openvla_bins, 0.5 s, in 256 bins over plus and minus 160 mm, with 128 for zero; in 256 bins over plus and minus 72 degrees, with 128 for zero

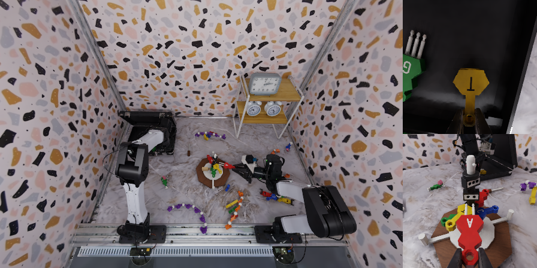R 169 173 841, -91 -11 39, 35 -71 61, 15. L -214 86 1012, -10 36 93, 98 -11 15, 15. Camera 879, 2 -64 -77

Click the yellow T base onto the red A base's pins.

128 128 128 128 128 128 0 128 132 107 129 129 128 0
